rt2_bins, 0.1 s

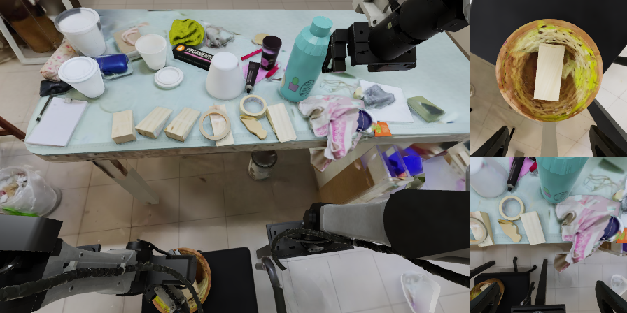R 270 -357 298, 43 -1 -90, -2 -100 0, 93. L -48 62 -116, -12 -8 -99, -52 85 -1, 76. Camera -43 -80 580, 45 -10 -89, -12 -99 6

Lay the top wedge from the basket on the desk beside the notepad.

0 128 128 128 128 128 128 0 127 128 125 128 128 126 44
